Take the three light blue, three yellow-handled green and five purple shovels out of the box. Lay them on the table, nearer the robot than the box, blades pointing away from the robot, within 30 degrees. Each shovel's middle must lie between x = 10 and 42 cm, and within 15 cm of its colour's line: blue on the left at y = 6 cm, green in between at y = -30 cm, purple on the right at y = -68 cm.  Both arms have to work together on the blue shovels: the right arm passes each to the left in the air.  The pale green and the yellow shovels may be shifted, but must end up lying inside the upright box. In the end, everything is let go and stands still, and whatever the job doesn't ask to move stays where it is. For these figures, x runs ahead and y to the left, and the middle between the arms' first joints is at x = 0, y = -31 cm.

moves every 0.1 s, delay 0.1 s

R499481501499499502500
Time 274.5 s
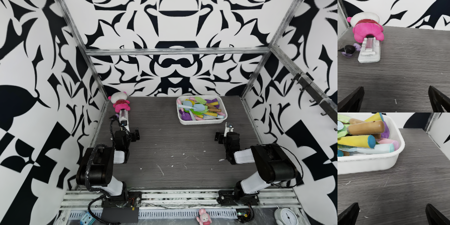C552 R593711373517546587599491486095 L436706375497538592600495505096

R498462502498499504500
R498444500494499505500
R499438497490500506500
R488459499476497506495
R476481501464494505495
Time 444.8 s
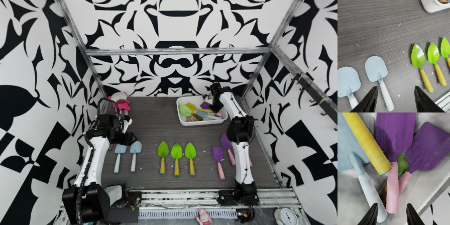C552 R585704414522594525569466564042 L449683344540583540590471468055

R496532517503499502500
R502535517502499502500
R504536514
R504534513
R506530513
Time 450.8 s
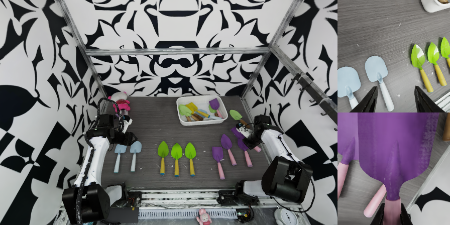C552 R619701347518596522583473550021 L449683344540583540590471468055

R535515439502519506490
R531518443502519506490
R527519450503518506490
R514532467502511507490
R504543480501505507490
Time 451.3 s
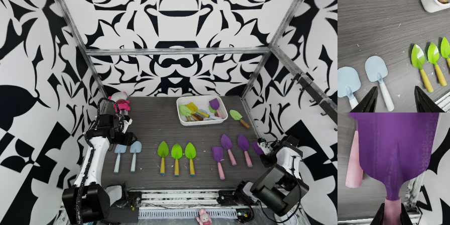C552 R638707319520597515596478515021 L449683344540583540590471468055

R496545495501499506490
R495542501502498504490
R498528505504498502490
R499519506504498500490
R499511505504498501518
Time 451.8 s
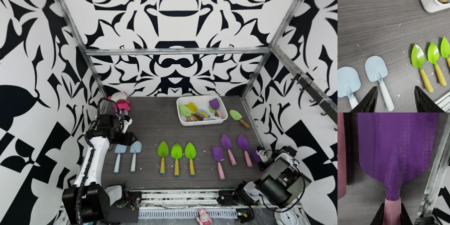C552 R638721315516598512598483512021 L449683344540583540590471468055

R496508503503498502518
R493507501502498503516
R491508499501498504500
R490508498500498504500
R490508497500498504500
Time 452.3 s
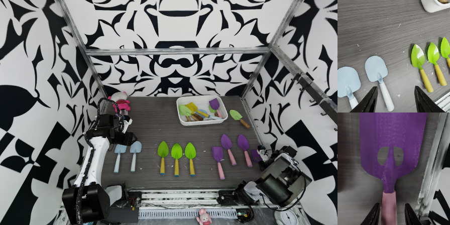C552 R640721316519597515597480511037 L449683344540583540590471468055

R490488498502498503500
R491467499503498501500
R490450498504501501500
R489443496504505502500
R473450505504503506500
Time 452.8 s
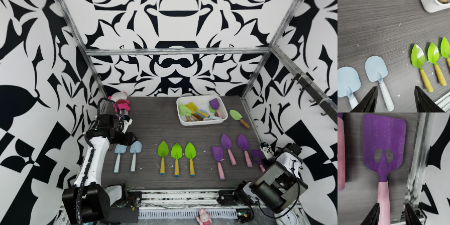C552 R642709318524595519596474510037 L449683344540583540590471468055

R458456514503500510500
R444473531502492512500
R439487542501488513500
R439494547501487513505
R443493550502489511505
